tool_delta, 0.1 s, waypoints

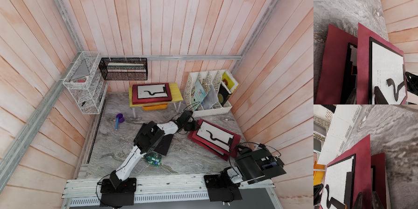R 549 817 306, -10 49 87, 56 75 -36, 13. L 318 830 452, 86 49 12, 50 -82 -28, 23. Camera 896, 1 78 63, 100 -2 0

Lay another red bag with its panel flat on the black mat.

R504493496504501503497 L508516491497502500496
